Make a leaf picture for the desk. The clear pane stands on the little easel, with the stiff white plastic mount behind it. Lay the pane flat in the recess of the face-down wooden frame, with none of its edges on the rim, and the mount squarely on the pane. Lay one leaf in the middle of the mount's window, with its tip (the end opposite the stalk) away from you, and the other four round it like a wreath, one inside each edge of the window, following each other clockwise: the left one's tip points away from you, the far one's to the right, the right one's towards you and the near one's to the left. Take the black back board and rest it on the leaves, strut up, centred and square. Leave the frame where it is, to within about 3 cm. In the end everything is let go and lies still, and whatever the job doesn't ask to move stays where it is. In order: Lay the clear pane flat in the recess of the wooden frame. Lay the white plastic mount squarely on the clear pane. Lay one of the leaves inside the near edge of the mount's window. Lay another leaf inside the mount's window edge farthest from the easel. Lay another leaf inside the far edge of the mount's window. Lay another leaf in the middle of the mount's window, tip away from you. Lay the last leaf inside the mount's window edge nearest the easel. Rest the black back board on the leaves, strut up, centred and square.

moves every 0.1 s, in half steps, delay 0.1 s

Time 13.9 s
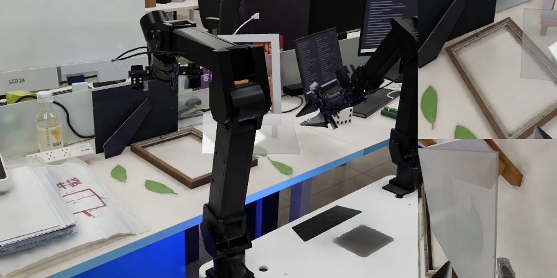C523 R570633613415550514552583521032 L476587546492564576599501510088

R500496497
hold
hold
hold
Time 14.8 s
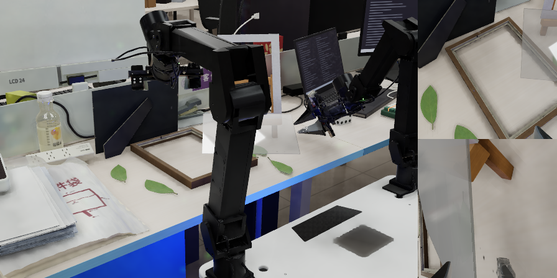C523 R568641612413548511550584521032 L476587546492564576599501510088

R479510506
R479502506
R479502506
R479502508
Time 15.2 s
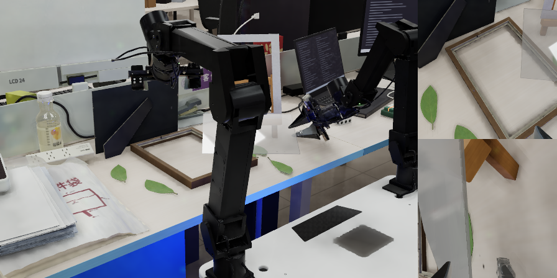C523 R565642612413548511549584522032 L476587546492564576599501510088

R479502508
R479502508
R478502507
R488504508500504500489
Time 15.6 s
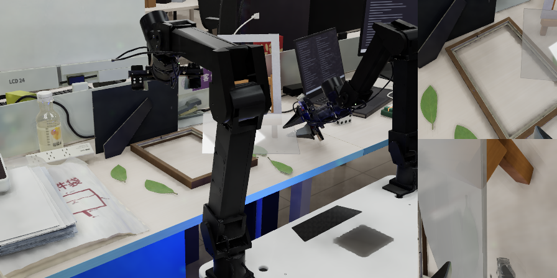C523 R560642612413548511549584522032 L476587546492564576599501510088

R498504509500504500489
R502504507501504498488
R503504505500504497493
R505506507500506497500
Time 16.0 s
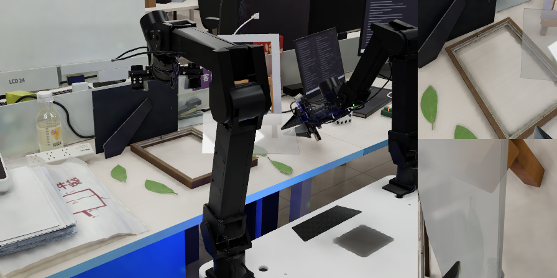C523 R559642612412547510548585522019 L476587546492564576599501510088

R505508507498506496500
R505508507498506496500
R506494502499504502490
R504478498499500507490
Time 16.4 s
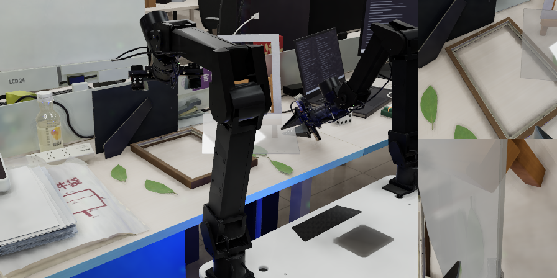C523 R559641612412546510547585522019 L476587546492564576599501510088

R504468495501500511491
R504470493498500511494
R502468494498500511494
R501466493498498514500
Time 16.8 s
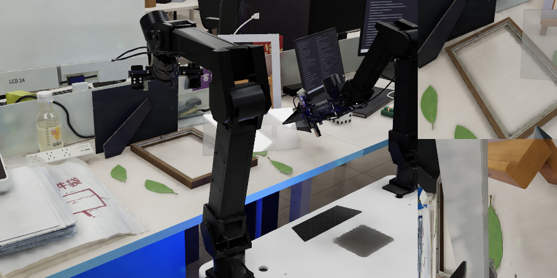C523 R559636610409540509541588524011 L476587546492564576599501510088

R498462493498498514500
R497462492498498514500
R492460491500496516494
R492458488501494517495
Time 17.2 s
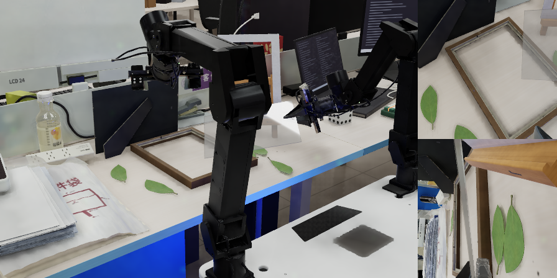C523 R559630609406533508534591523004 L476587546492564576599501510088

R494458489499496513500
R495462490498496509500
R495452490499496507500
R496440489500494506499
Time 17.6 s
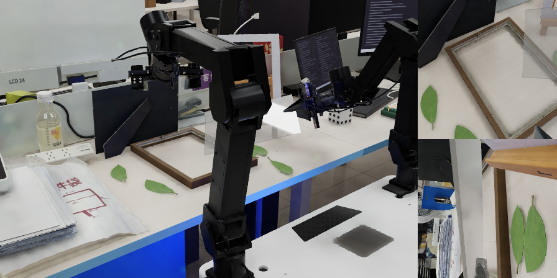C523 R558624608404528508529593522002 L476587546492564576599501510088

R495426488503494505499
R495422485502496504499
R473450471499508504499
R449480458493522505499
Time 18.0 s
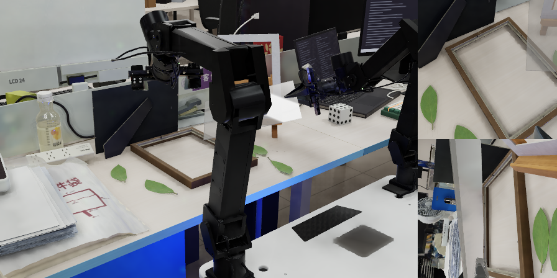C523 R557612607404526510528593522002 L476587546492564576599501510088

R451494465493522505499
R450490475496526507499
R443490471498530509499
R448488471499526510499
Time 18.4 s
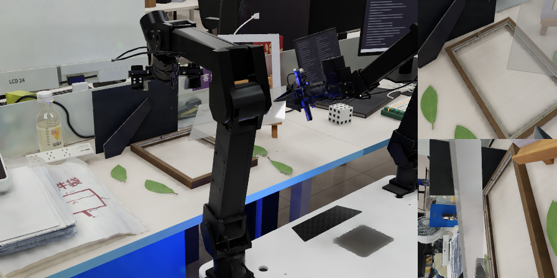C523 R548614599407529523532594512002 L476587546492564576599501510088

R451486473499530510499
R446488471499534510499
R451490473498528509499
R452488476496528510499
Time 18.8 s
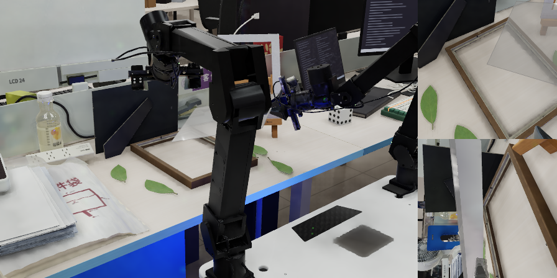C523 R537617590413530539535594504002 L476587546492564576599501510088

R443484471497532513499
R449482474498528514499
R449484474497530513499
R444484470495534512499
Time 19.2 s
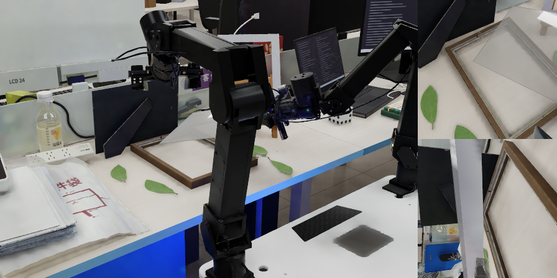C523 R529619585420530552534594497002 L476587546492564576599501510088

R451488471495528512499
R456494472494528510499
R454496473495530509499
R457496470495528509499
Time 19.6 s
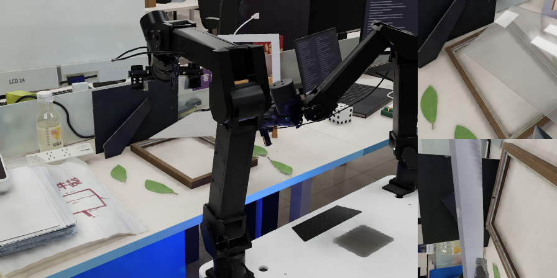C523 R519619579430529565530595489002 L476587546492564576599501510088

R475496483496518507499
R484504491498514506499
R483508493498512506499
R484510488498510506499
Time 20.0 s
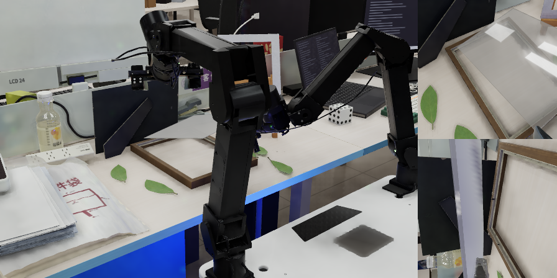C523 R514621576438530572527595484002 L476587546492564576599501510088

R487506491498508506499
R490500494499508504499
R490500494499508504499
R490500494499508504499
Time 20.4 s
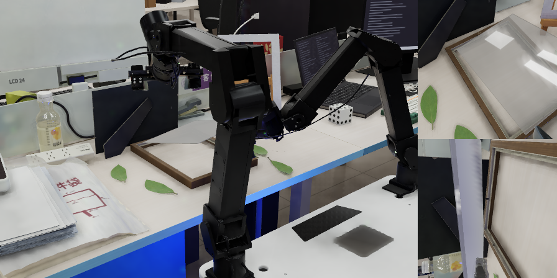C523 R512624574441530575526595482002 L476587546492564576599501510088

R490502494499506504499
R491502495500506506499
R494496498500504506499
R496490499500504506499
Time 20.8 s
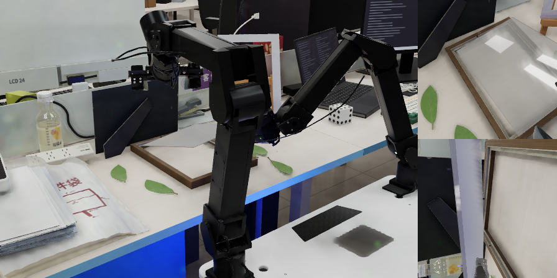C523 R510627573443531576526595481002 L476587546492564576599501510088

R496486499499502507499
R497488500
R497490500
R497490500
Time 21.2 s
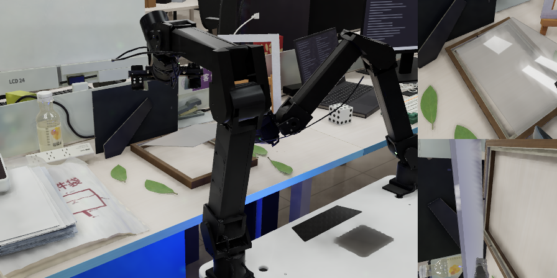C523 R510626573443531576525595481002 L476587546492564576599501510088

R497490500
R497492500
R498494499
R500496500
hold
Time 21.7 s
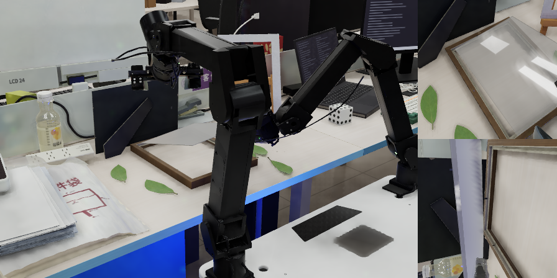C523 R510625573443530576524595481002 L476587546492564576599501510088

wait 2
R496508499
R491516498502502501499
R490518496
R492518493
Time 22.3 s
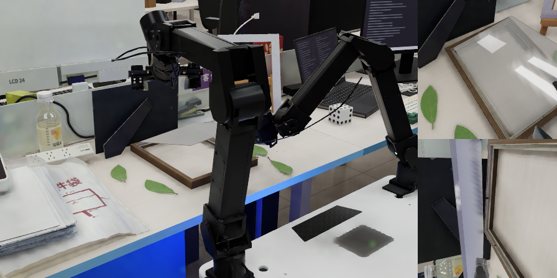C523 R509626573443529577522596481002 L476587546492564576599501510088

R491512492
R491510492
R491512492
R492514493
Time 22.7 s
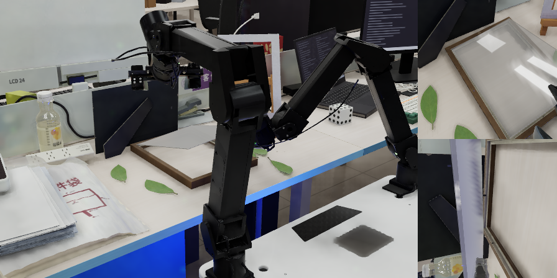C523 R507628572443528577522596481002 L476587546492564576599501510088

R497514495497500500499
R498516496496500502499
R500516497495500503499
R500516497495498503499
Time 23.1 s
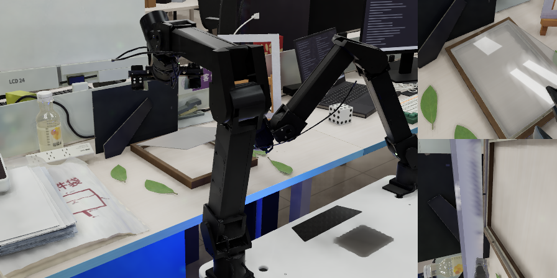C523 R506629571443528577519596479002 L476587546492564576599501510088

R500516497495498503499
R498518496495498503499
R500516503496496502499
R503514508500494500499
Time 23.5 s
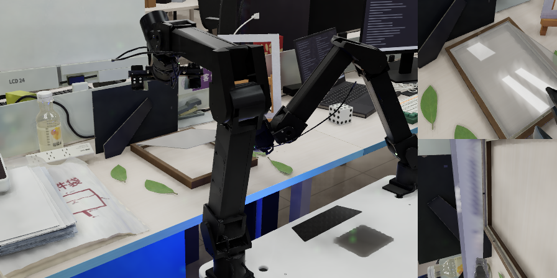C523 R507630571442528577516596477002 L476587546492564576599501510088

R502512510
R500508506
R498506499
R498508496
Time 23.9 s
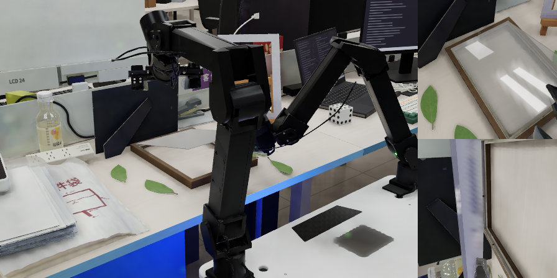C523 R507630573442527577515596477002 L476587546492564576599501510088

R498506496
R498506496
R498506499
R498506499
R498506499
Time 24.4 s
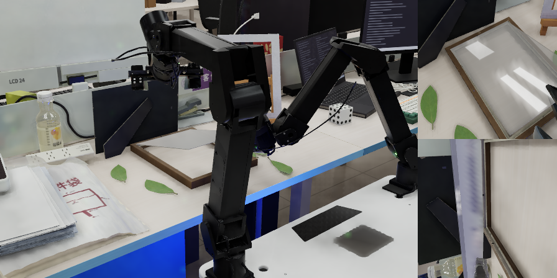C523 R507631573441527576515596477002 L476587546492564576599501510088

R500506497
R500504497
R500504500
R500504500
R500504500
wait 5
R501490498
R501478498
R506466500502500494499
R510456501505502491499
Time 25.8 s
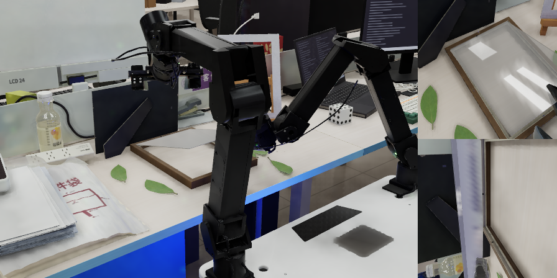C523 R507629573441529575518596477002 L476587546492564576599501510088

R511468502505504494499
R510482504507506498499
R506488505506506502499
R506486508505508504499
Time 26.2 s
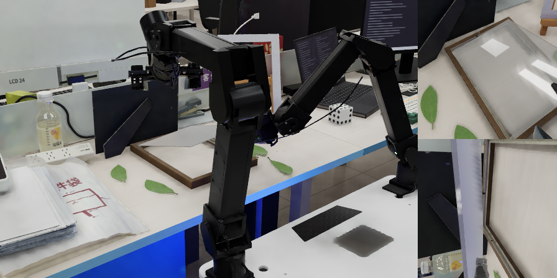C523 R508626572441531575524595480002 L476587546492564576599501510088

R505488507502508504499
R505488507502508504499
R506488508502508504499
R505490507502506504499
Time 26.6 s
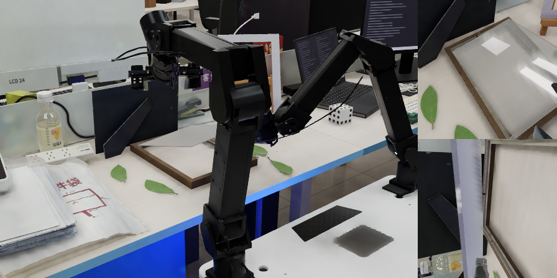C523 R509626572442531575525595480002 L476587546492564576599501510088

R502490504502504504499
R499490502
R499492502
R497494500
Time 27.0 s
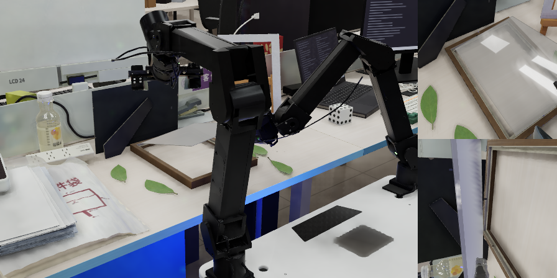C523 R509626573443530577524595481002 L476587546492564576599501510088

R498494499
hold
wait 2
R498508499
R496518499
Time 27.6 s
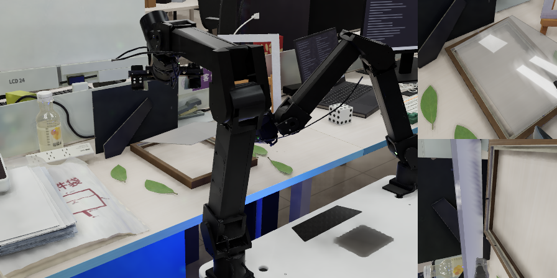C523 R509625573443529577523595481002 L476587546492564576599501510088

R493522496
R492522493
R492514493
R492512493
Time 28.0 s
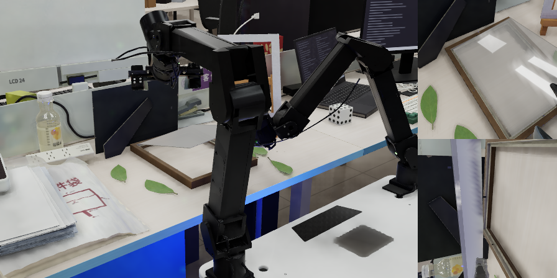C523 R508627572443529577522596481002 L476587546492564576599501510088

R492514493
R492516493
R495514496497500500499
R498516499496500502499
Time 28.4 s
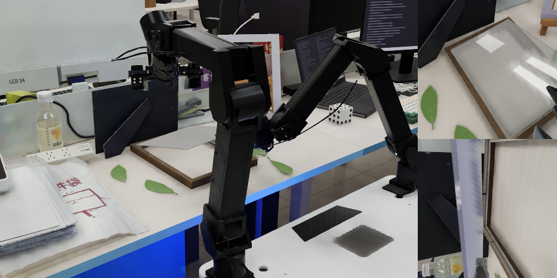C523 R506628571443528577521596480002 L476587546492564576599501510088

R498516499495500503499
R498518499495498503499
R498518499495498503499
R498520499495498503499
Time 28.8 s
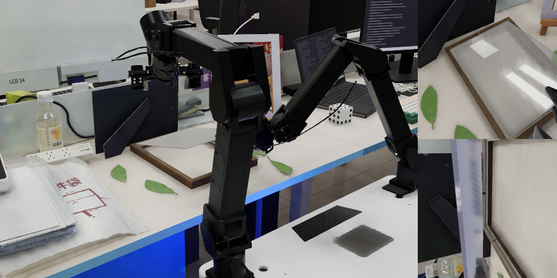C523 R506629571443528577518596478002 L476587546492564576599501510088

R502518504
R505516510500496500499
R504512511
R500508506
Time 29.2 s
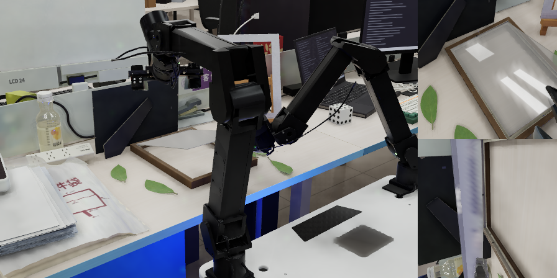C523 R507630573442528577515596477002 L476587546492564576599501510088

R498508499
R500510497
R498508499
R498508499
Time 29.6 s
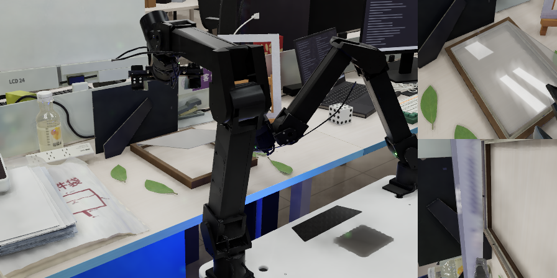C523 R507630573442528576516596477002 L476587546492564576599501510088

R498506499
R500506497
R500506497
R500506497
R500506500
R500504500
R500504497
R500504497
R500504500
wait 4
R500490500
R503478500
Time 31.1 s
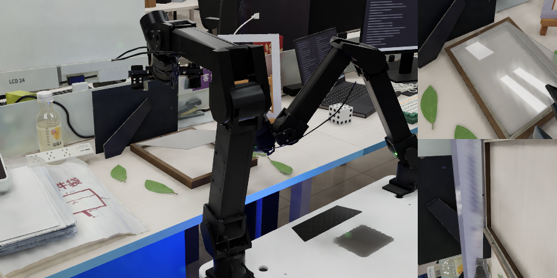C523 R507630573441528576516596477002 L476587546492564576599501510088

R507466501502500494499
R510456501505500491499
R510466501505502494499
R509482502505504497499
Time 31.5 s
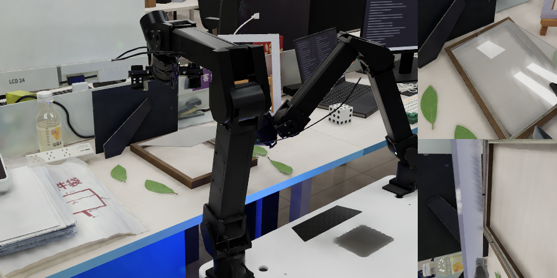C523 R508627573441531575523595479002 L476587546492564576599501510088

R505486504504506501499
R505486504503506503499
R503482505502506507499
R503482505502506507499
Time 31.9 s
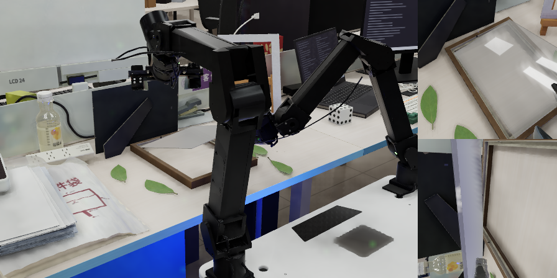C523 R509627572442532575526595480002 L476587546492564576599501510088

R503482505502506507499
R503482505502506507499
R503484505502506507499
R500486503500504506499
R499490502500502506499
R499494502
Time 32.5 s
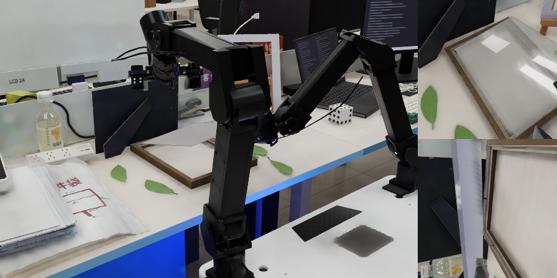C523 R509625573443530577524595481002 L476587546492564576599501510088

hold
hold
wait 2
R498512499
R498522499
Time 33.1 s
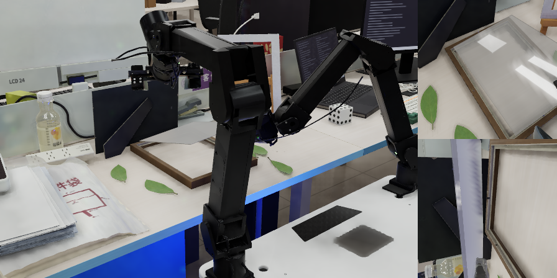C523 R509625573443529577522596481002 L476587546492564576599501510088

R494522498
R492520493
R491514492
R488510492
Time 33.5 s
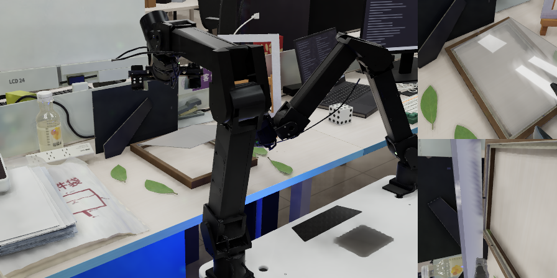C523 R508628572443529577523596481002 L476587546492564576599501510088

R490510494
R490512494
R494512495497502503499
R495512496495500503499
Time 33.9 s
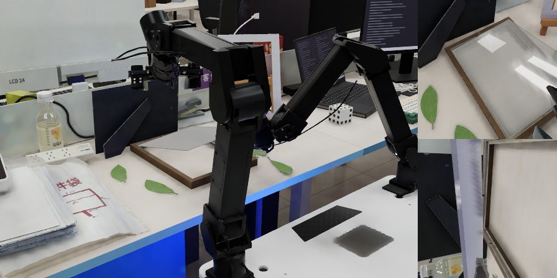C523 R507629572443529577522596481002 L476587546492564576599501510088

R495510496493500505499
R495512496495498506499
R497514497495498503499
R495514496495496503499
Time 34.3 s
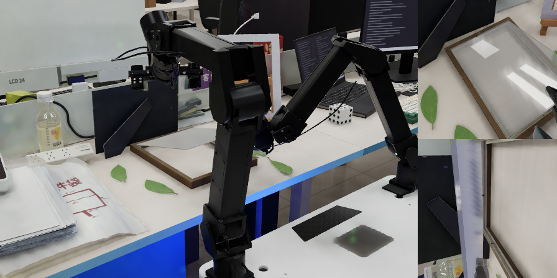C523 R507629572443528577518596478002 L476587546492564576599501510088

R499514502496496502499
R500514506499494502499
R501510508499494502499
R498506506
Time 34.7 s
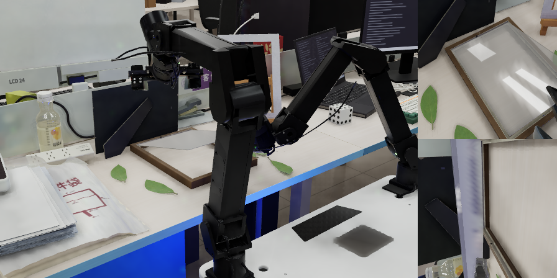C523 R508631573442528576516596477002 L476587546492564576599501510088

R497504500
R497504497
R497504497
R497504497
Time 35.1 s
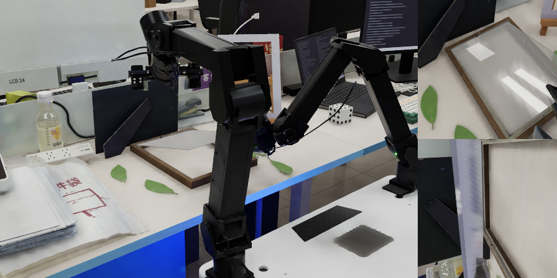C523 R507631573442528576516596477002 L476587546492564576599501510088

R497504497
R497502497
R497502497
R498502499
R497502497
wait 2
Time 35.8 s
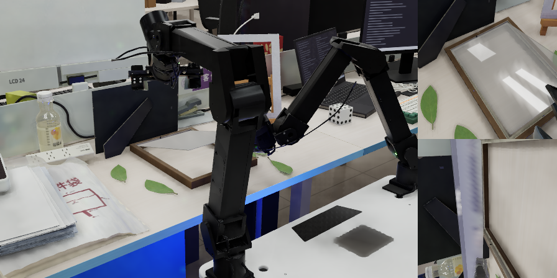C523 R507631573441528576516596477002 L476587546492564576599501510088

hold
R497500500
R497500503
R497500503500500500514
R499500502500500500506
hold
R503502503
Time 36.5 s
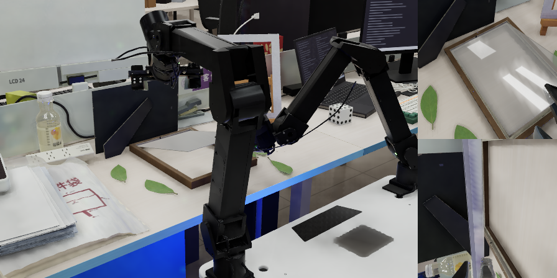C523 R507631573440529575517596477008 L476587546492564576599501510088

R503502503
R503502503
R503500503
R503510503494502492505
R505520504488502487505
R506526502482500484509
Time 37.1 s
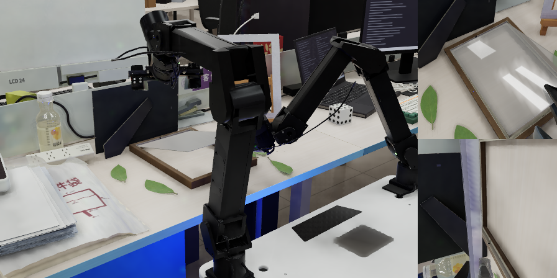C523 R507633573442533574520594474009 L476587546492564576599501510088

R504526501479500484507
R505524497476500482507
R508526494475500480505
R511528491473500479507
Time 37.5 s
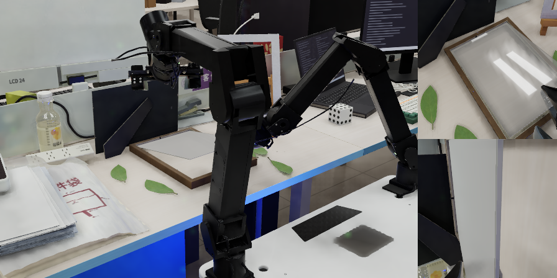C523 R507637573446547570529588463018 L476587546492564576599501510088

R512528492473500479505
R515524489483500486500
R517520486492500491500
R516516485
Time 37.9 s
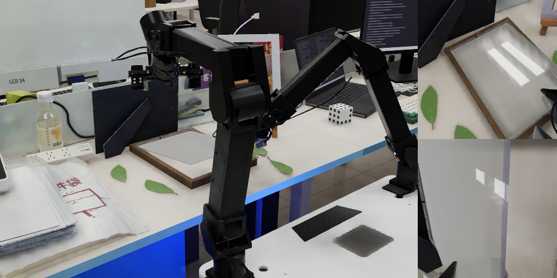C523 R509641571451560563537580452024 L476587546492564576599501510088

R516514485
R515510486
R513504488
R514500491
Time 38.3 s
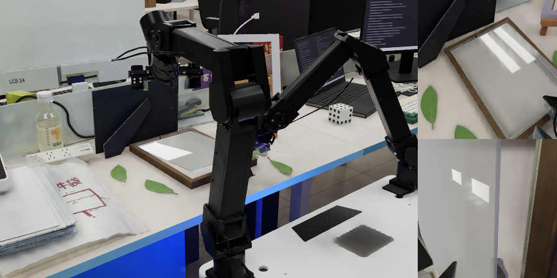C523 R510644568451562561539578452024 L476587546492564576599501510088

R512498492
R514490491
R516484488
R529458485504502501500
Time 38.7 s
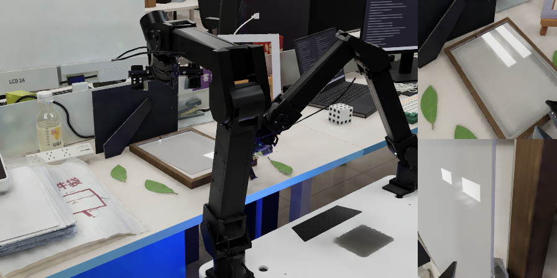C523 R512643566451562561538578451024 L476587546492564576599501510088

R537436485506500500500
R547436510514494499500
R558456534521488494500
R548470539521488494500
